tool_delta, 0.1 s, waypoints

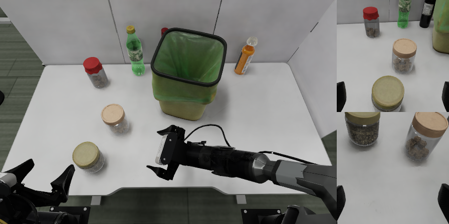R -41 574 203, -77 56 31, 28 -15 95, 99. L -282 460 119, 14 46 87, 99 -4 -14, 99. Camera 722, -1 86 50, 100 1 0

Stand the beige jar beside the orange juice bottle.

R524490550516514496500
